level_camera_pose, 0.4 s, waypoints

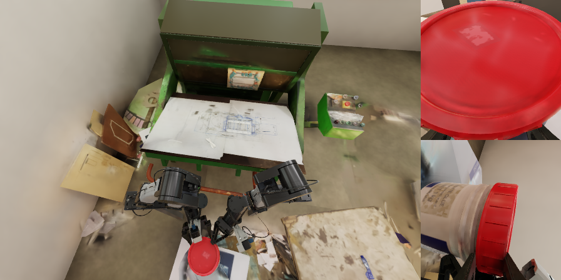R 7 806 -23, -63 26 -74, -30 -95 -9, 28. L -48 864 -30, 32 32 -89, -94 2 -33, 78. Camera 1021, -1 89 46, 100 1 0
R502702244437526426470405491028 L488716243532532411406502467078

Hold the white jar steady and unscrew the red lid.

R501702245439525425472404490023 L487716242530531410405502469077
